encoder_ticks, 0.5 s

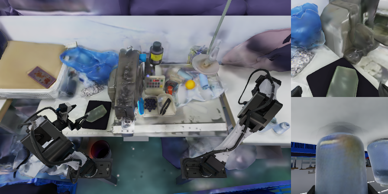R joints -40 129 107 -87 46 -62, 208 -624 109, -63 -40 -67, 51 -86 3, 54. L joints 51 87 43 -52 77 95, 262 352 146, 74 -63 -24, -64 -76 1, 91. Camera -134 4 930, 52 1 -85, 0 -100 -1
1591,3519,3270,1058,2569,1343,54,2626,3036,2539,1455,2919,3132,91

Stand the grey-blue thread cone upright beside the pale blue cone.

1589,3528,3253,1058,2577,1331,43,2626,3036,2539,1455,2919,3132,92
